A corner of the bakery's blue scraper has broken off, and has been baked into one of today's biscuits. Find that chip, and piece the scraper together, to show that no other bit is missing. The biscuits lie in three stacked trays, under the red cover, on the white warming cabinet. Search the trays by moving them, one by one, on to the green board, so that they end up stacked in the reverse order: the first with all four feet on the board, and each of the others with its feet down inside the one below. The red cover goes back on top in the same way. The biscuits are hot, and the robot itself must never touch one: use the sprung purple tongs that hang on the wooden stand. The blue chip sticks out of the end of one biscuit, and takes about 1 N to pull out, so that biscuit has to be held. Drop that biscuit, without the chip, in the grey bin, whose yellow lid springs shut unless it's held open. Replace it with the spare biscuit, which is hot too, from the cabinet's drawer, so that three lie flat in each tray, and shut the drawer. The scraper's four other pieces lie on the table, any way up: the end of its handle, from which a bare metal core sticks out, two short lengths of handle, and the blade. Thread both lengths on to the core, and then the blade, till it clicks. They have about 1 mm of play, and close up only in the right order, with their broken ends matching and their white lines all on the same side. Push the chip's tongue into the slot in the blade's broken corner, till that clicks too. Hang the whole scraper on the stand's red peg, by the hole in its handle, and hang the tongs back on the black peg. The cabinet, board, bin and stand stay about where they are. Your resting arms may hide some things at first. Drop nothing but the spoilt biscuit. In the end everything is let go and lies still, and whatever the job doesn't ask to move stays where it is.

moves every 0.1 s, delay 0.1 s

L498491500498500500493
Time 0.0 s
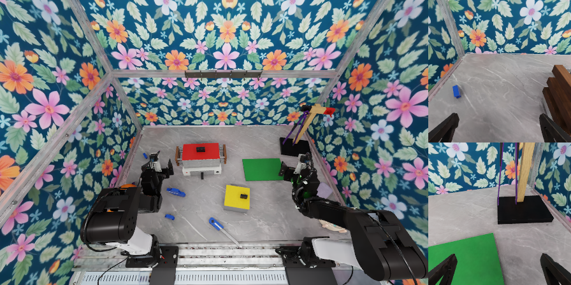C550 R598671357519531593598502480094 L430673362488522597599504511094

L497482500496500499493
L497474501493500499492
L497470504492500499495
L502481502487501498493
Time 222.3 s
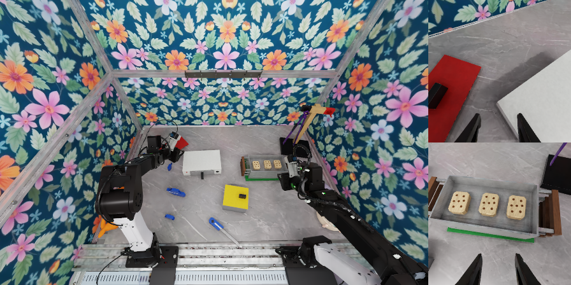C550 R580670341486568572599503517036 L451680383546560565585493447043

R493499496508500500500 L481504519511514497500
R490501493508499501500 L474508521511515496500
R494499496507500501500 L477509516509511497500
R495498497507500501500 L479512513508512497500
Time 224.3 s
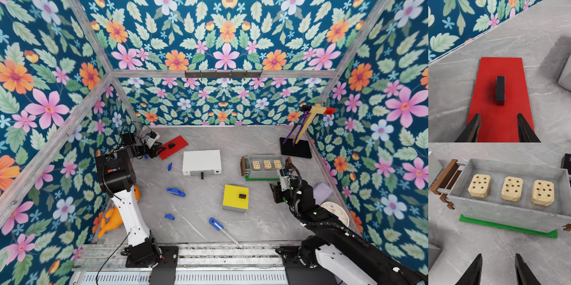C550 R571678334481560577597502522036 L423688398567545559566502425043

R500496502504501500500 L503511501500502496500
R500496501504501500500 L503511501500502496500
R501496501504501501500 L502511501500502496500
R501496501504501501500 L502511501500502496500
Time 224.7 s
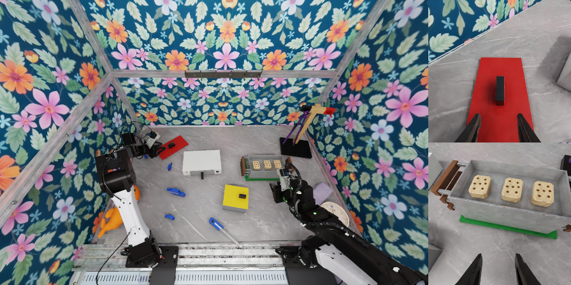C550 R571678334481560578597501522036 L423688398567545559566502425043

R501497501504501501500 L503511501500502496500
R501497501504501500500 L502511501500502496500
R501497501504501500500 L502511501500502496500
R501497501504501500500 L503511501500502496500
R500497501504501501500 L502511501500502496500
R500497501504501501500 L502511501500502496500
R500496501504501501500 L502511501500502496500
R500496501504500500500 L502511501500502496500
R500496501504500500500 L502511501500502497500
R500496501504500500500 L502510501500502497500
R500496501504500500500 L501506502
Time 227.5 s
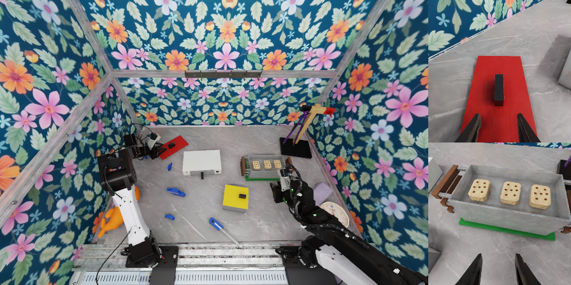C550 R571677334482557580598501521036 L424691399570542558564499423043

L514506512
L515506514
L514505513
L512506513
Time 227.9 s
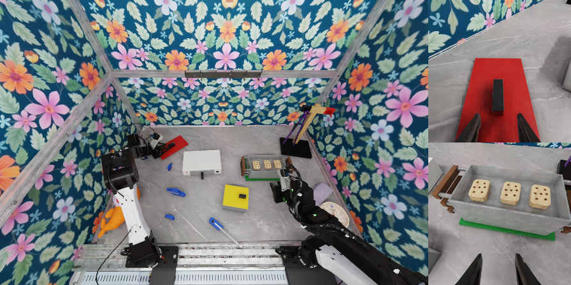C550 R571677334482557580598501521036 L427693401571541557563499422043

L510506511
L509507511
L508507511500498502500
L508506511500498502500
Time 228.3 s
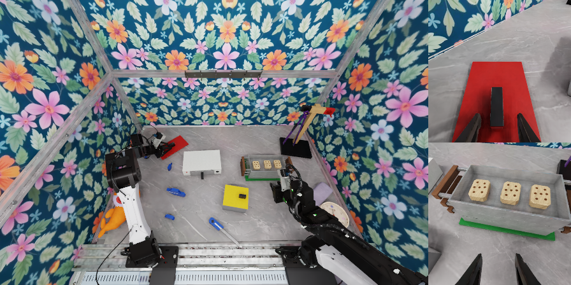C550 R571677334482557580598501521036 L430695403571541557563499422043

L506505509500498502500
L507504509499498502500
L507505510499498502500
L506504509500498502500
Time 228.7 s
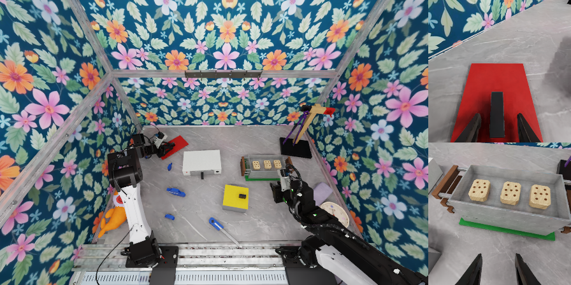C550 R571677334482557580598501521036 L432696405571541557563499422043

L506505507499498502500
L506504505499498502500
L505504504499498502500
L504504504499498502500
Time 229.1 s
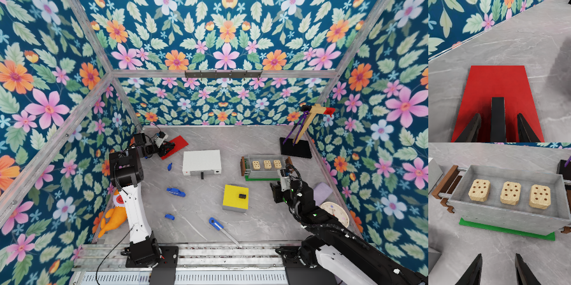C550 R571677334482557580598501521036 L433696406571541557563499422043

L503504503
L503504503499498502500
L503504503
L503504503
L503504503
L503504503
L503504502
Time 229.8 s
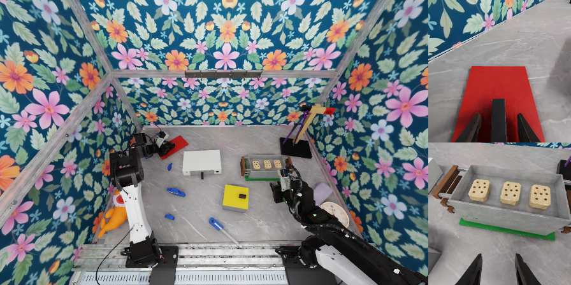C550 R571677334482557580598501521036 L433696406571541557563499422043

L502503502
L501503501
L501503501
L501503501
L502503501
L502503501
L502503501
L501503501
L502503501
L502503501
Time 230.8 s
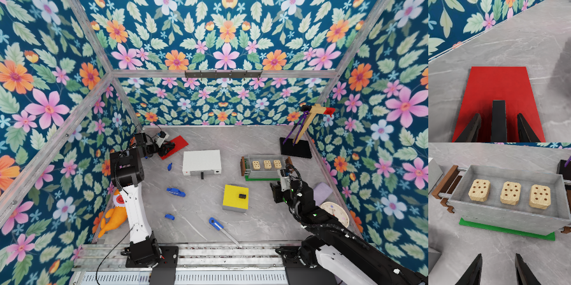C550 R571677334482557580598501521036 L433696406570541558563500423043

L501503500
L501503500
L501503500
L501503500
L501503500
L501503500
L502502500
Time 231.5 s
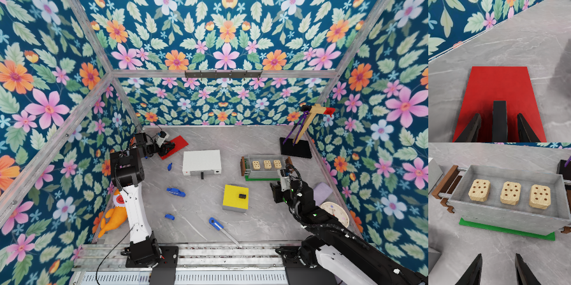C550 R571677334482557580598501521036 L433696407570542558564500423043

L501502499
L501502499
L500502499
L500502499
L500502499500500500460
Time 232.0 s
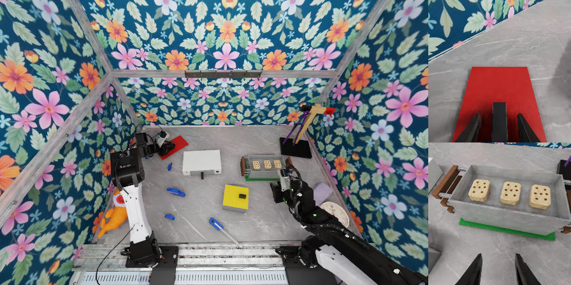C550 R571677334482557580598501521036 L434696407570542558564500423043

L500502499500500500460
L501502499499500500478
L500502498499500500488
L500502498499500500488
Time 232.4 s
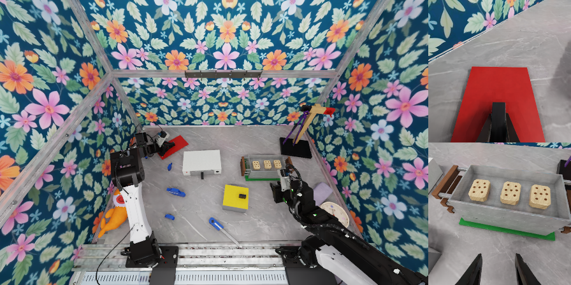C550 R571677334482557580598501521036 L434696407570542558564500423014

L500502498499500500488
L500494498
L499485498
L499477498
L499468498
L503458497
L507448497501501501490
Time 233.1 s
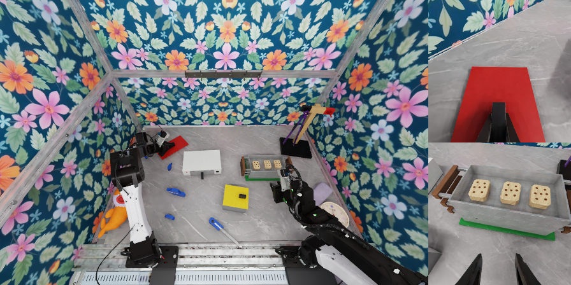C550 R571677334482557580598501521036 L434696406570543557564497423014

L520438495503503501490
L533431493505506501490
L543436490506507501490
L545448486504508500490
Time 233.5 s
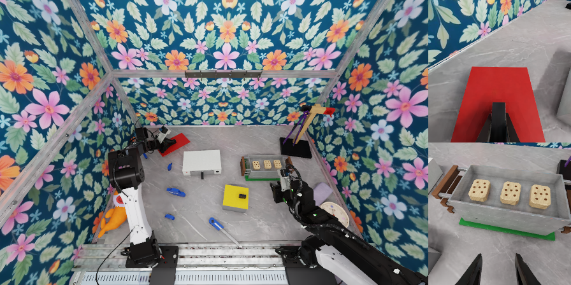C550 R571677334482557580598501521036 L440685405571544555562498422014

L543460484502507499490
L526471488502504499490
L526471488502503499490
L530468488503504500490
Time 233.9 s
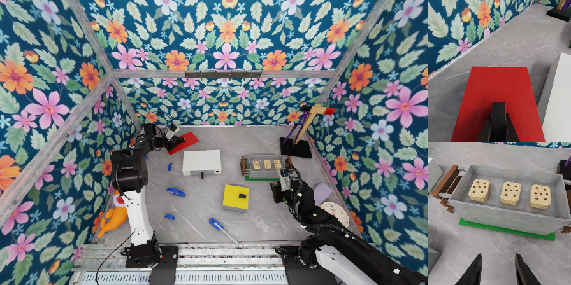C550 R571677334482557580598501521036 L453679401575544549556497417014

L537462488505505500490
L530462491507505500490
L531463490507505500490
L531466490506504500490
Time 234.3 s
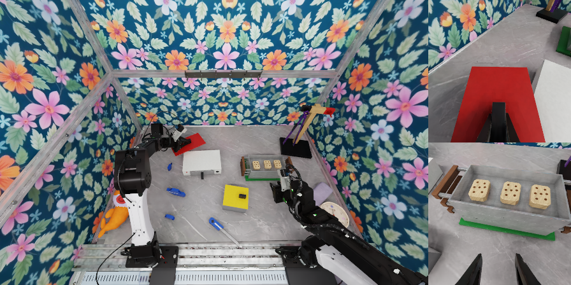C550 R571677334482557580598501521036 L464676397578545544551495414014

L536466489506505500490
L528466493507504499490
L531465492508505499490
L532466491507504499490
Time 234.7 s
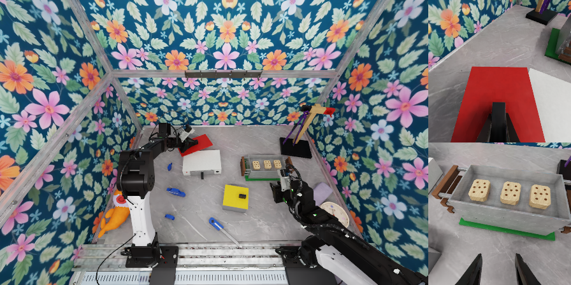C550 R571677334482557580598501521036 L475674393580546539546495412014

L537466489507505499490
L529466492507504499490
L531466491508505498490
L531467491507504498490
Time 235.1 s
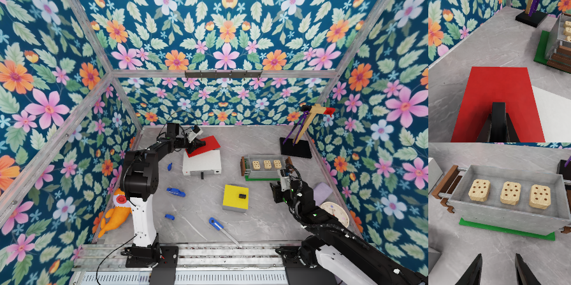C550 R571677334482557580598501521036 L486673390582546534541495409014

L536467490507505498490
L528467493508504499490
L532466491508504498490
L533464492508504498490
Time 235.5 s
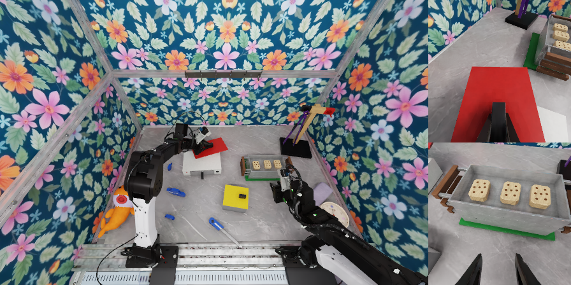C550 R571677334482557580598501521036 L496672386583546529536494407014

L537463491508505498490
L529464494508504497490
L531462494509504497490
L533461496509504497490
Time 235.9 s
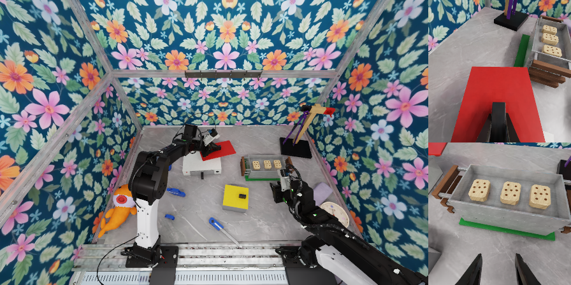C550 R571677334482557580598501521036 L507672381585547524531493405014

L539459496510505497490
L531460499510504496490
L533465496508504496490
L533471495507504497490
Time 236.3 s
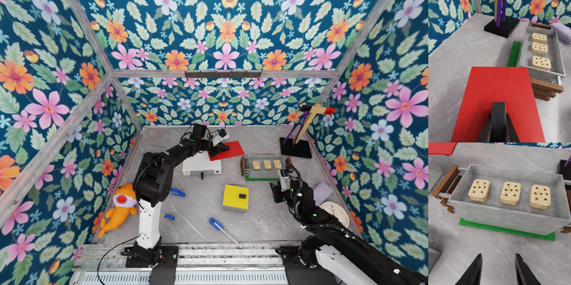C550 R571677334482557580598501521036 L518669378586546521525496403014

L539471495507504497490
L531473498506504497490
L533480496504504497490
L533486495503504498490
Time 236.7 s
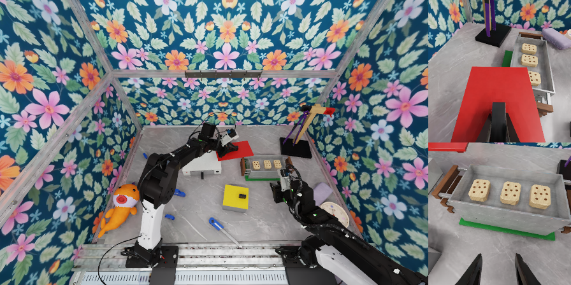C550 R571677334482557580598501521036 L529664375588545517520499402014

L538488494503504498490
L530486495503504498490
L533485493503504498490
L534485494503504498490
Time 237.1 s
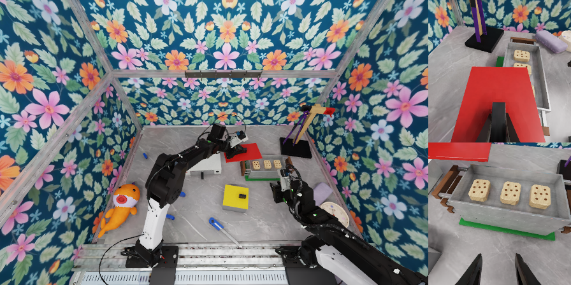C550 R571677334482557580598501521036 L540665371589545513515499401014

L539485493503505498490
L530486495502504498490
L531488492502504498490
L533489492502504498490
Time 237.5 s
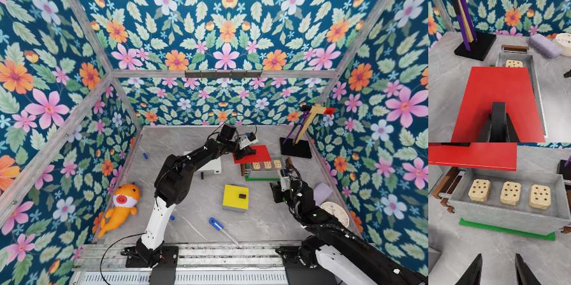C550 R571677334482557580598501521036 L551664368589544508509499400014

L539490492502505498490
L530489494502504498490
L529493492502504498490
L525495494502503498490
